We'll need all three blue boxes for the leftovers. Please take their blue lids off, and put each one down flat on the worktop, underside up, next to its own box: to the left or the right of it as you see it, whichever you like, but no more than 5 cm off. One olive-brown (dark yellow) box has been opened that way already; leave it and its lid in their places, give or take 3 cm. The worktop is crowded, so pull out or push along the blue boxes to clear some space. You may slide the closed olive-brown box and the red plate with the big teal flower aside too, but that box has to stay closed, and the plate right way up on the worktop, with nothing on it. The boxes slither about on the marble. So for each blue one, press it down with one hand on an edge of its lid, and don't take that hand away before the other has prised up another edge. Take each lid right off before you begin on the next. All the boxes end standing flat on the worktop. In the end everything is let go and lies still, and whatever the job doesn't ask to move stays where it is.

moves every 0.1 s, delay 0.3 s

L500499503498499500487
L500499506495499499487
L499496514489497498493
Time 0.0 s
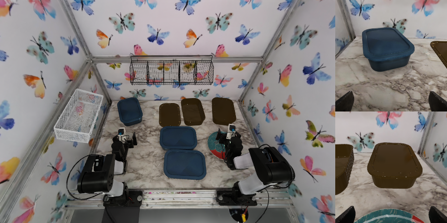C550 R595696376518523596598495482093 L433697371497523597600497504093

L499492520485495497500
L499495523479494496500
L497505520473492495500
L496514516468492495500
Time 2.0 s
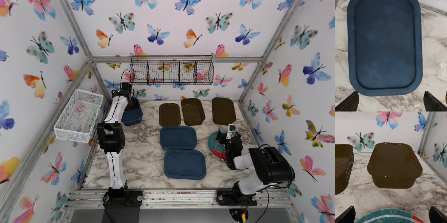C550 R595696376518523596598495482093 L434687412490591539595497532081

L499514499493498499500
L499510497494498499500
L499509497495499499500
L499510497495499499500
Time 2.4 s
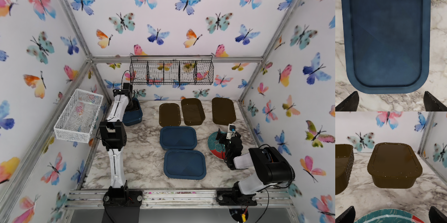C550 R595696376518523596598495482093 L434691412490594532594499534081

L499511499496499500500
L499512499496499500500
L499510498496499500500
L499507497496499500500
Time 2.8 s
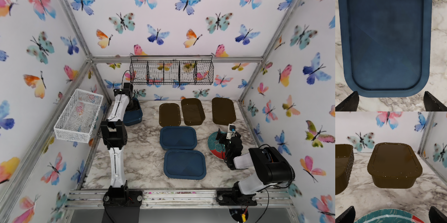C550 R595696376518523596598495482093 L434692413490594531594499534081

L499505497497499500500
L498505495496499500500
L499506494496499500500
L499506494496499500500
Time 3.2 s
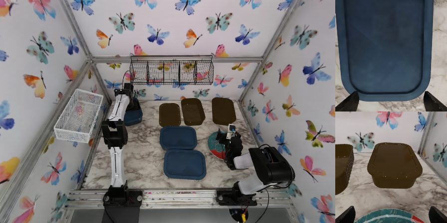C550 R595696376518523596598495482093 L434694414490595531594499534081

L499506494496499500500
L499506494496499500500
L499506494496499500500
L499506494496499500500
L499506494496499500500
L499505495497499500500
L499504497
L499502498
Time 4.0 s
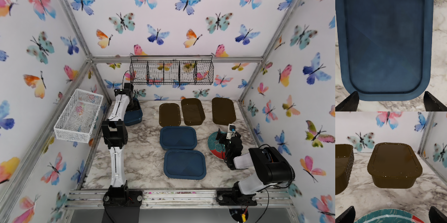C550 R595696376518523596598495482093 L434694414490595530594499534081

L499501499
L499501499
L499501499
L499501499
hold
L499501499
L499501499
L499501499
L499501499
L499501499
hold
R500500500500500500460 L497505499
R500500500500500500460 L496509499
R500500500500500500463 L494518500
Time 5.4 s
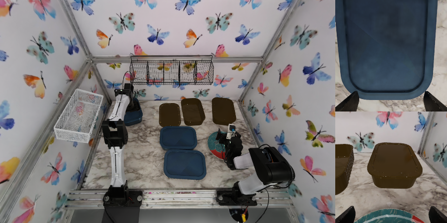C550 R595696376518523596598495482093 L434695413490595528594500535081

R500500500500500500484 L491523501501499500500
R500500500500500500491 L492520503
L493513504503499500500
L496503506505500500500
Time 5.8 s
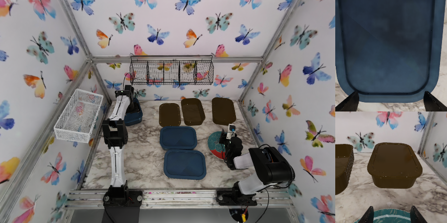C550 R595696376518523596598495482043 L433700412490596526594501535081

L498501506504500500500
L498505502
L498509499
L499512495500500500500
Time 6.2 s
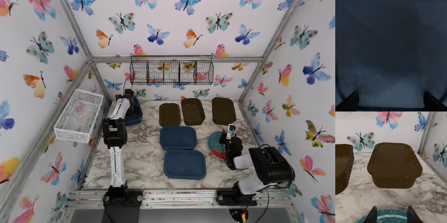C550 R595696376518523596598495482038 L432706412490596525593501536081

L500514492
L503514484497501500500
L506514476496501500500
L511513463494502500500
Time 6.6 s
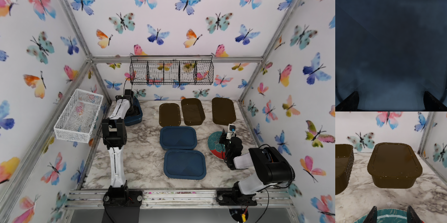C550 R595696376518523596598495482038 L432707412490596528593500536081

L515513449491502499500
L514513450489502498500
L517513448488503498500
L518513446487504498500
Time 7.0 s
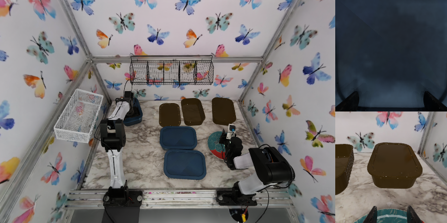C550 R595696376518523596598495482038 L432707409489594532593499536081

L519512441487505498500
L520512437485505498500
L520512436485506498500
L520512438485506498500
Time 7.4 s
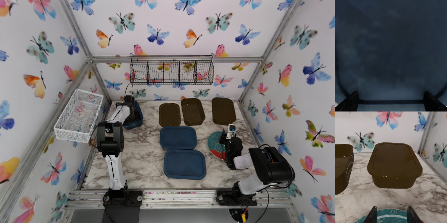C550 R595696376518523596598495482038 L435707399489595530593499536080

R497500499 L520511436485506498500
R494499499498499500500 L520511434485506498500
R494499498 L519511435485506497500
R482497495495498502500 L519511434485506497500
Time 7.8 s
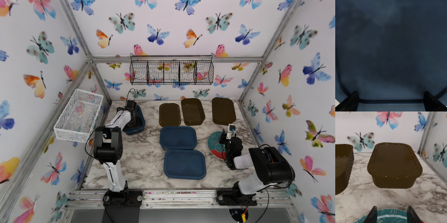C550 R595696376518523596598495482038 L439706386490596526594500533080

R471495493493498503500 L519510434485505498500
R467495492491497504500 L518510435485505498500
R466497492489498504500 L517509435485505498500
R467503489485499504500 L516509435485505498500
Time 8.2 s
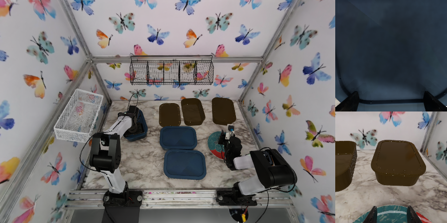C550 R591696375515526595599495485038 L444706374493597523596500530080

R463506487484499504500 L515509434484505498500
R477506489487501503500 L511508445486504499500
R478506489487502502500 L510508445486504499500
R476505488486501502500 L511508444486504499500
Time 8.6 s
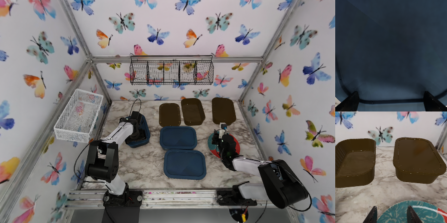C550 R577693373507534594600498494038 L449706361495598519596500526080

R465498488486499503500 L513508437485504499500
R475496490490500503500 L509507445486504499500
R477498489490501503500 L508507446486503499500
R475500487488501503500 L507507445487503500500
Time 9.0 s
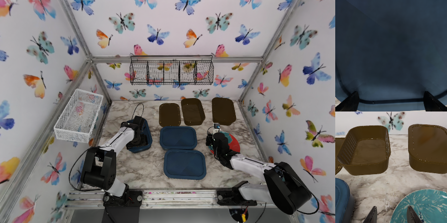C550 R566694370502546589600500498038 L453706352496599515597500523080

R464496487487499504500 L509506440487503500500
R474497491490501503500 L505506448487503500500
R476502490489501502500 L502506454487501500500
R474504487488500501500 L500506459489500501500
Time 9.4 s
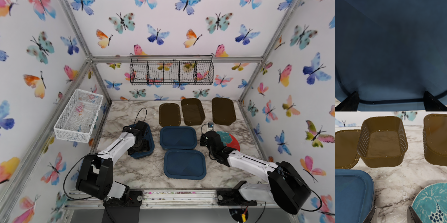C550 R555692367496555584600504502038 L457706342498599512598500520080

R464500487487498502500 L501505457490501501500
R473497490490499502500 L499506460490501501500
R474499489489499502500 L497504466490501501500
R471501487488499502500 L496503472491500501500
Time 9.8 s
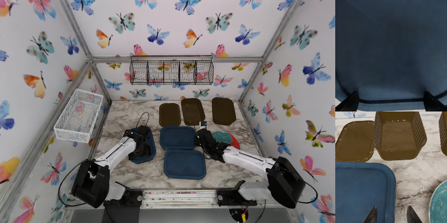C550 R544691365491563577600507505038 L459706335499600509598500519080

R460500485486497503500 L496502473492500501500
R470500488489498503500 L496502474492501501500
R471501487488498503500 L496493478494501501500
R470501486487497503500 L496484483495501501500
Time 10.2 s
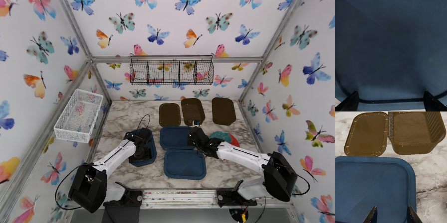C550 R534689362487570571599510507038 L460706331499600507598500519080

R459499485486495503500 L497476487497501500500
R469500487489496502500 L499477491
R470501485488497502500 L498476495502500498500
R469501484487497502500 L495475497504500497500
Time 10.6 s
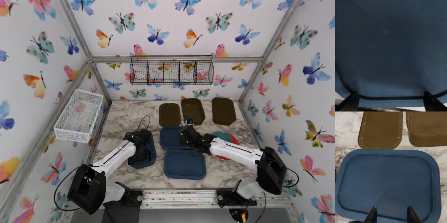C550 R523688360482576563598515510038 L459705327498600503598502518080

R460499484485496503500 L494471500506500496500
R470500486488496502500 L495476501506500496500
R471501484488496502500 L493481502508501496500
R470502483487496501500 L490486502510501495500
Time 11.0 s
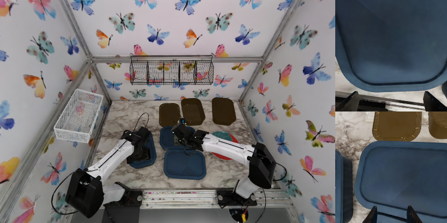C550 R512687357477581554597520512038 L459698328499600505598500519080

R459499482486495502500 L487485505513501494500
R470501485488496502500 L491489504511501495500
R472503483487496501500 L491491506512502495500
R471504482487496501500 L490491508514502494500
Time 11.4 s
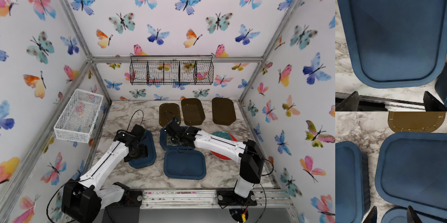C550 R500686355471585544596525515038 L456693330503599514597494522080

R465502483487496501500 L489490510516502493500
R467509482489496500500 L487487513520503492500
R473514483490497499500 L487487516521503492500
R484514487493499498500 L492490514517504494500
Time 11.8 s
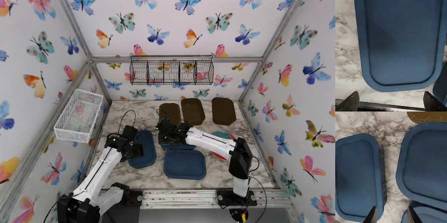C550 R489685353466587534594530516038 L451690331507596526596487524080

R489514489495500498500 L495496515513506495500
R492511492497500499500 L497502515510507497500
R491509493 L494506513508505497500
R491509495 L495504512508506498500
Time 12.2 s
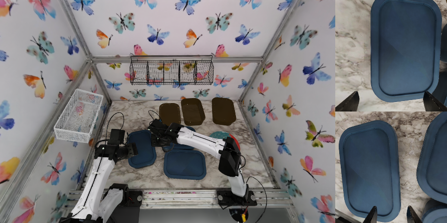C550 R481687350464589527593533517038 L445688334510591540594478526080

R490508496 L497501511508506498500
R490506497 L499501510507505499500
R490504498 L500502509506505499500
R491503498 L500503509505505499500
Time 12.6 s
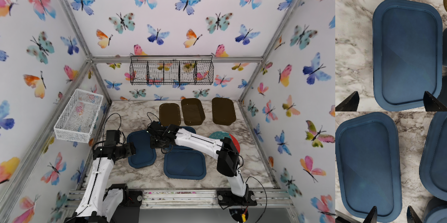C550 R479690348465590525594531516038 L442690337513589544594474523080

R491503498 L498503508504504499500
R491503499 L499502507504504499500
R492502499 L501500505505504499500
R493502499 L503498504505504500500
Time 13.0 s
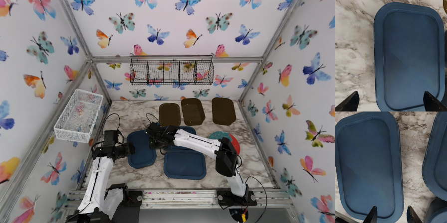C550 R479692347466591525594531516038 L441691338514588545594474522080

R494501499 L504497504504504500500
R494500499 L503497504504503500500
R495500499 L503497503504503500500
R495501499 L503496503504503500500
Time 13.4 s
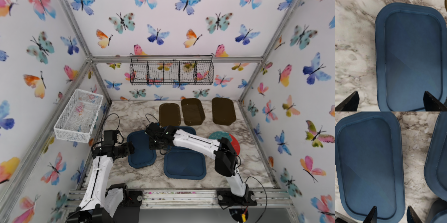C550 R478692347465590525594532516038 L440693339515588545594473521080

R495501499 L503496503504503500500
R495501499 L503496503505503500500
R495501499 L503496503504503500500
R495501499 L503496503504503500500
R495501499 L503496503504503500500
R495501499 L503496503504503500500
R495501499 L503496503504503500500
R496501499 L503497503504503499500
R497501499 L502498502503502499500
L502499501
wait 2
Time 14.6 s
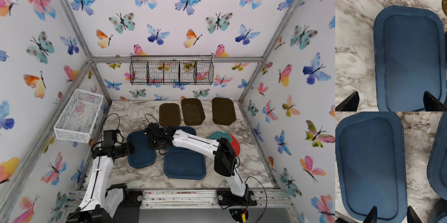C550 R477692347465590525593532516038 L440692340516587547594473519080

hold
R501506501500499499500 L503507498502498500460
R502513502499498499500 L505513496502496500460
R504525503498495499500 L505520495503494500460
R508536504497493498500 L503521498503491501479
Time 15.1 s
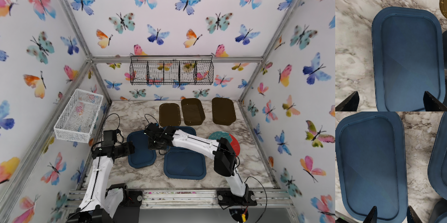C550 R476692347465590525593532516038 L441692340516586548594472518071

R509540502497492497500 L499519502503492501488
R508535505498494497500 L496514505503493501500
R505526504499495499500 L494510507503494501500
R503521502500496500500 L495508506502495501500
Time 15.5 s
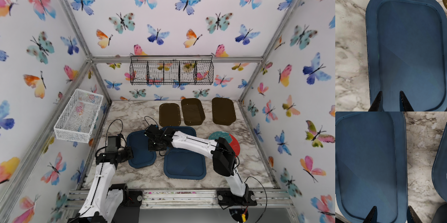C550 R476698347464591522593532519038 L444699337517586549594471518021

R503520501 L495506505501496501500
R504520502 L495504504500496501500
R505516502 L495503503500497501500
R506514501 L495503501498497501500
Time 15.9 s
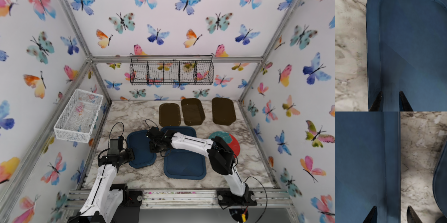C550 R477705347464591520592532521038 L444703337516585550593470520020

R507515501 L495504500497497501500
R507512500 L495504500497497501500
R507509499499499497500 L495502501498497501500
R508508498499499497500 L495500501499497501500
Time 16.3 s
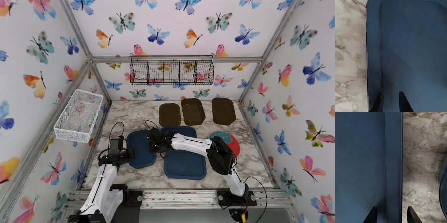C550 R476707348462590521592533522038 L444704338516585551593470520020

R507505498 L495500501499497501500
R506502498 L495500501499497501500
R506502499 L494500501499497501500
R506502500 L494500501499497502500
R506502500 L495500500499497501500
R507503500 L496500500
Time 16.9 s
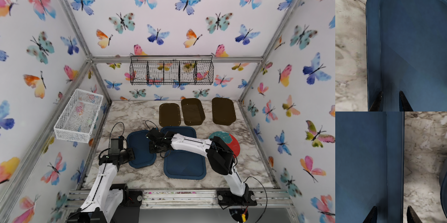C550 R476707348462590521592534522038 L444705338516585549593471521020

R507504500 L496500500
R507503500 L496500500
R507503500 L496500500
R507503500 L496500500
R507503500 L497500500
R507503500 L497500499
R506503500 L497500499
R504502500 L498500499
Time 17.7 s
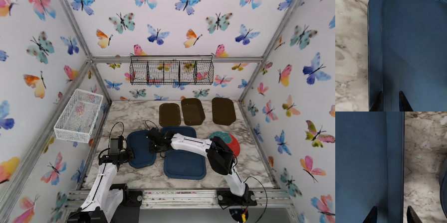C550 R476707348462590521592533522038 L444705338515586549593471522020

R503502499 L498500499
R503502499 L498500499
R503502499
R503502499
R503502499
R503502499
R503502499
R503502499
R503502499
